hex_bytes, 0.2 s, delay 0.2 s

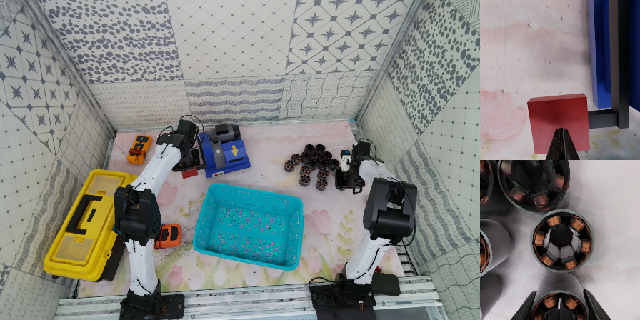R 401 967 528, 1 97 25, 100 -1 0, 43. L -209 881 562, -6 96 29, 98 1 19, 2. Camera 995, -1 83 56, 100 1 0

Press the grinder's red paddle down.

8008008008077F47FFA70800800800800800800FAA
